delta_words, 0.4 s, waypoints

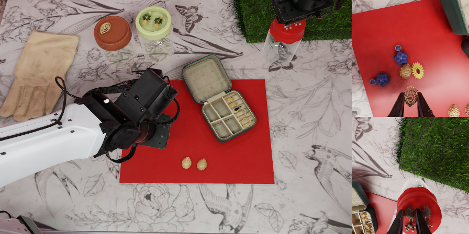R 193 572 460, -11 95 29, 94 1 34, 18. L -86 674 259, 14 93 34, 97 -5 -25, 18. Camera 720, -5 92 39, 100 6 0

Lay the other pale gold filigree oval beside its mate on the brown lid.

R right 1 up 3 near 1 tipaway 0 close 1 L left 8 up 33 away 9 cw 1 tipleft 1 close 2
